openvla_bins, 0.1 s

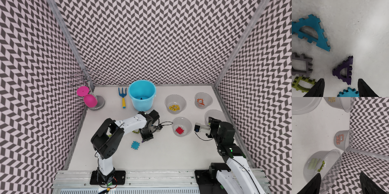R 401 161 808, 8 -38 92, 1 -93 -38, 64. L 1 270 881, 2 62 78, 36 73 -59, 55. Camera 892, -1 -63 -78

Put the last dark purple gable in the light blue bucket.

128 128 128 128 128 128 175 128 131 131 128 128 128 149
